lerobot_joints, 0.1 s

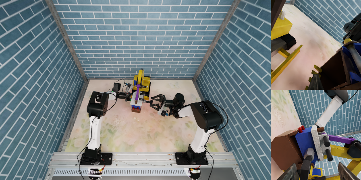R joints 13 108 40 70 -71 -77, 332 -65 184, 10 100 1, 20 -3 98, 74. L joints -11 133 85 -2 74 10, 443 51 87, -2 -98 -21, -78 -11 61, 0. Camera -130 62 874, 64 -1 -77, 0 -100 1
{"right_j1.pos": 13.3, "right_j2.pos": 107.6, "right_j3.pos": 40.0, "right_j4.pos": 70.3, "right_j5.pos": -71.2, "right_j6.pos": -76.6, "right_grip.pos": 80, "left_j1.pos": -11.2, "left_j2.pos": 132.9, "left_j3.pos": 84.8, "left_j4.pos": -2.3, "left_j5.pos": 74.1, "left_j6.pos": 10.4, "left_grip.pos": 0}

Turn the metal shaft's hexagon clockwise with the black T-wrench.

{"right_j1.pos": 12.3, "right_j2.pos": 107.7, "right_j3.pos": 37.9, "right_j4.pos": 66.4, "right_j5.pos": -66.2, "right_j6.pos": -80.2, "right_grip.pos": 80, "left_j1.pos": -11.2, "left_j2.pos": 132.9, "left_j3.pos": 84.8, "left_j4.pos": -2.3, "left_j5.pos": 74.1, "left_j6.pos": 10.4, "left_grip.pos": 0}
